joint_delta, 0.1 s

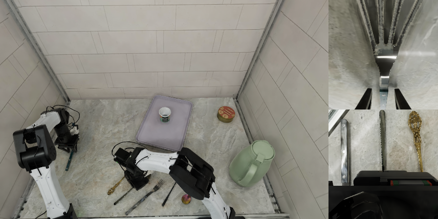R joints 60 121 85 -49 -12 111, 171 69 14, -14 17 -97, 77 64 0, 4. L joints 17 128 97 -70 -4 16, 358 421 19, -20 1 -98, -1 -100 -1, 32. Camera -110 -64 889, 65 -1 -76, -2 -100 0

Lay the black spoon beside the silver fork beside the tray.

R500509484506505500496 L494448504479501504501
